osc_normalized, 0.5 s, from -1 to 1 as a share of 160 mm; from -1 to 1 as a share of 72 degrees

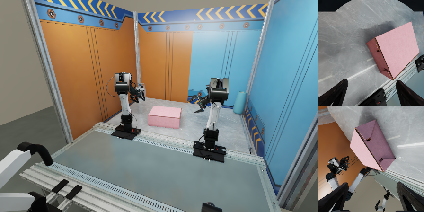R 239 -145 179, -3 81 -59, -45 -53 -72, 93. L 228 302 175, 27 -53 -80, -31 -84 45, 94. Camera -828 -270 634, 86 33 -39, 36 -93 0

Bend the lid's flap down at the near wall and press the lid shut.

done
